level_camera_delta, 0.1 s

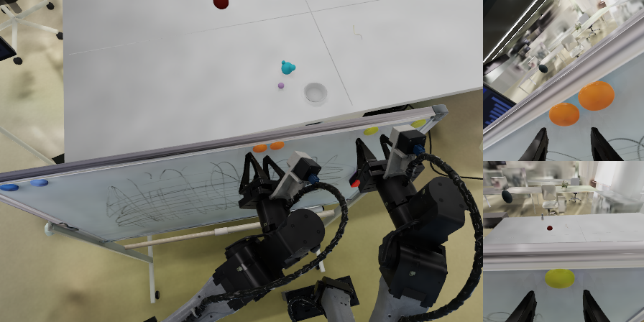R 256 543 269, -17 19 97, 99 1 17, 47. L 34 547 233, -23 10 97, 78 61 12, 43. Camera 1142, 0 92 39, 100 0 0

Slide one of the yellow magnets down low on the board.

R501493508504501499500 L500493505501501499499
